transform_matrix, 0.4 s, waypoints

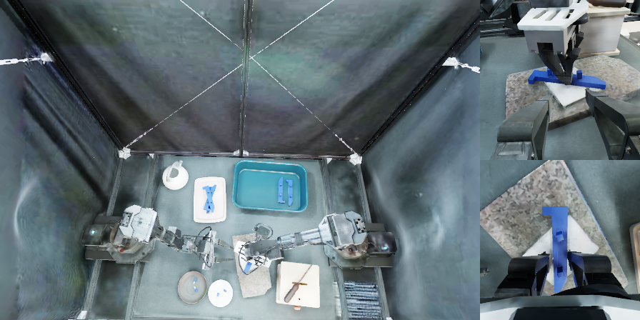R -74 -52 38, 0 -2 -100, -41 -91 1, 19. L -60 34 70, -14 -97 -18, -99 14 0, 34. Camera -219 19 1258, 45 -1 -89, 2 -100 2
right matrix: 0.910 -0.415 0.003 -0.074 -0.415 -0.910 -0.016 -0.052 0.010 0.014 -1.000 0.038; gripper: 0.019
left matrix: -0.027 -0.990 -0.137 -0.060 -0.175 0.140 -0.975 0.034 0.984 -0.003 -0.177 0.070; gripper: 0.034

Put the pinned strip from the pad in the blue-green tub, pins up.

right matrix: 0.910 -0.415 0.003 -0.075 -0.415 -0.910 -0.006 -0.050 0.005 0.005 -1.000 0.054; gripper: 0.000
left matrix: -0.027 -0.990 -0.136 -0.060 -0.174 0.139 -0.975 0.034 0.984 -0.003 -0.176 0.071
